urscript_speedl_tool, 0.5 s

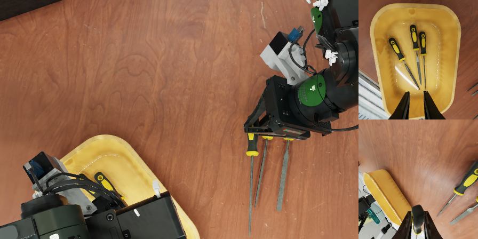R 109 668 186, -58 80 -12, 81 59 -1, 17. L -98 625 42, -4 97 22, 78 -11 61, 19. Camera 756, 0 96 28, 100 0 0

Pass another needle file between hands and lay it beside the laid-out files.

speedl(in_tool([0.039, 0.112, -0.033, 0.04, 0.10, 0.12]), a=5) # right
rq_move(255) # right
speedl(in_tool([-0.009, -0.007, 0.056, 0.28, 0.05, -0.18]), a=5) # left
rq_move(200) # left
